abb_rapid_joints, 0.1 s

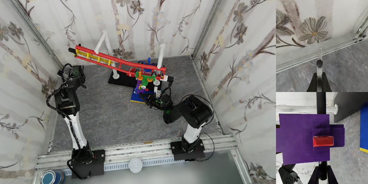R joints 28 100 22 73 -23 87, 325 -60 127, 63 77 -10, -4 -10 -99, 14. L joints 5 135 99 -17 -48 -46, 533 487 67, 33 78 -53, 92 -39 0, 8. Camera -129 -4 961, 50 -3 -86, -10 -99 -2
T_ROB_R: MoveAbsJ [27.5,100.5,22.2,73.5,-23.1,86.9], vmax, fine, tool0;
T_ROB_R: g_MoveTo 13.5;
T_ROB_L: MoveAbsJ [5.3,135.3,98.8,-16.6,-47.7,-45.8], vmax, fine, tool0;
T_ROB_L: g_MoveTo 8.3;

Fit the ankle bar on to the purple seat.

T_ROB_R: g_MoveTo 0.0;
T_ROB_L: MoveAbsJ [5.3,135.9,98.8,-18.0,-48.4,-46.7], vmax, fine, tool0;
T_ROB_L: g_MoveTo 0.0;
